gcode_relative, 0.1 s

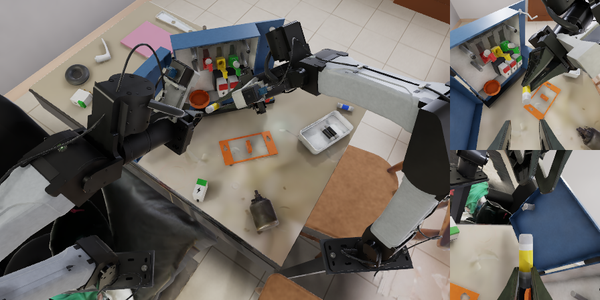R 315 28 205, -16 93 -34, 71 35 61, 13. L 255 89 259, 66 -56 -50, -64 -77 0, 32. Camera -60 53 693, 46 -5 -88, -6 -100 2

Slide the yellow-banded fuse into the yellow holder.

T1 G91 G1 X0.1 Y0.0 Z-0.8 A-0.1 B0.2 C0.1 S0.0
T2 G91 G1 X0.0 Y0.0 Z0.0 A0.0 B0.0 C0.0 S31.9
